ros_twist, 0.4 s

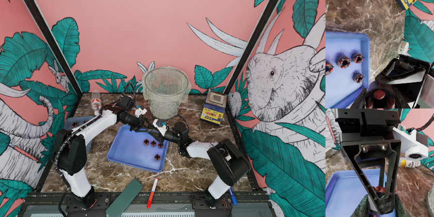R 321 8 168, 43 89 -17, 90 -42 5, 34. L 321 19 174, -5 -78 -62, -8 -61 78, 35. Camera -125 -23 900, 63 -4 -77, -1 -100 4

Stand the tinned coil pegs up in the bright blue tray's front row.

right_twist: {linear: {x: 0.000, y: 0.000, z: 0.000}, angular: {x: 0.00, y: 0.00, z: 0.00}}
right_gripper: {position: 0.054}
left_twist: {linear: {x: 0.000, y: 0.000, z: 0.000}, angular: {x: 0.00, y: 0.00, z: 0.00}}
left_gripper: {position: 0.022}
